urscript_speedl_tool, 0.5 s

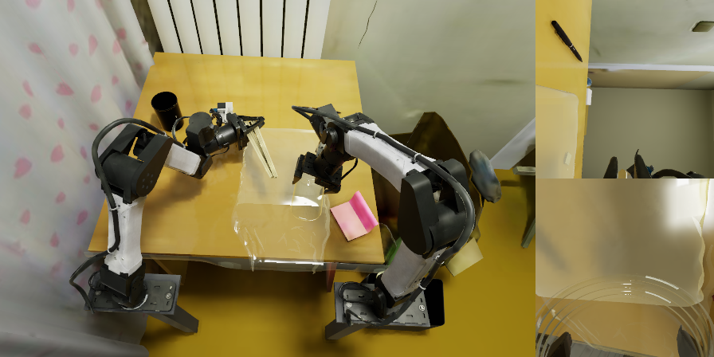R 110 749 426, -30 95 -2, 93 29 -24, 76. L -23 710 616, 86 2 50, 1 -100 3, 10. Camera 841, 0 86 51, 100 0 0

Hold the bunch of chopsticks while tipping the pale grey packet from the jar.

speedl(in_tool([-0.072, -0.051, -0.018, 0.03, 0.00, -0.72]), a=5) # right
rq_move(94) # right
speedl(in_tool([0.000, 0.000, 0.000, 0.00, 0.00, 0.00]), a=5) # left
rq_move(255) # left
